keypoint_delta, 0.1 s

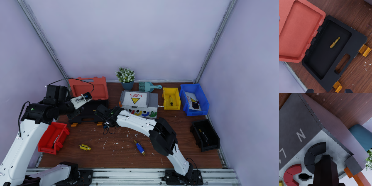R -125 731 454, 11 69 72, -63 -51 58, 26. L -324 584 401, 11 77 63, 53 49 -69, 33. Camera 877, -1 77 64, 100 1 0

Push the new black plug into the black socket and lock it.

R501505506491496504506508491 L500500500503502497498497503
